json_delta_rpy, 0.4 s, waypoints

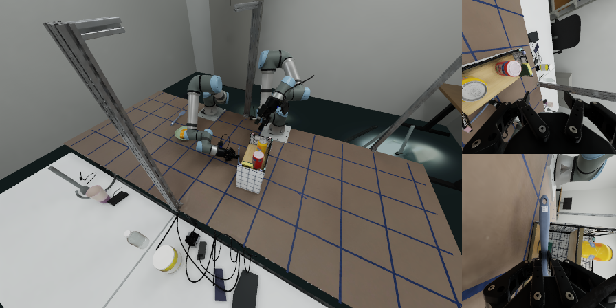R 504 199 65, -35 88 -30, -20 24 95, 15. L 545 329 432, 80 -18 -57, 55 -18 82, 80. Camera 1221 500 955, -60 -30 -74, -45 89 1

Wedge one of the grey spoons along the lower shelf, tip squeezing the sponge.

{"right": {"position": {"x": -2.5, "y": 54.5, "z": 0.3}, "rotation": {"roll": -0.3, "pitch": 0.6, "yaw": -0.5}, "grip": 0.00}}
